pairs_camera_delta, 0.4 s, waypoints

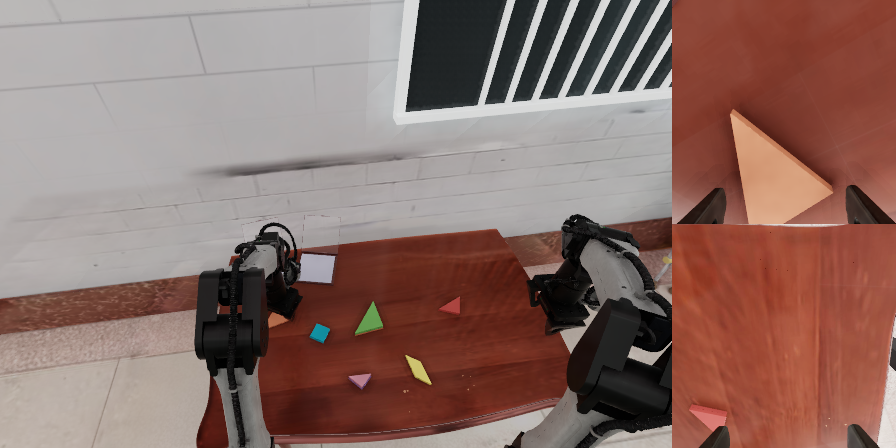R 454 204 753, 2 71 70, 5 70 -71, 66. L -149 234 907, 2 70 71, 93 26 -28, 70. Camera 824, -2 -70 -71

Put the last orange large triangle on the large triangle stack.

R: rotation rx=-0.1 ry=-0.1 rz=+0.0 grip=+1 | L: position x=+0 y=+6 z=+1 rotation rx=-0.6 ry=-0.1 rz=-0.1 grip=+1
